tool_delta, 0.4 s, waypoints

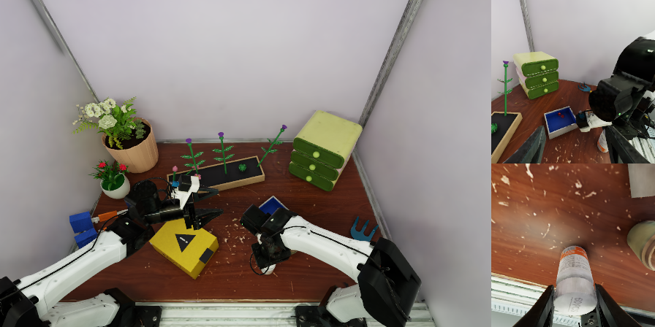R 59 798 263, -3 100 -1, 95 3 32, 41. L -92 594 355, 96 9 25, 26 -7 -96, 63. Camera 877, -1 77 64, 100 2 0

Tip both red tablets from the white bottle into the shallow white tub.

R494506502496497502493 L502501501499501503501
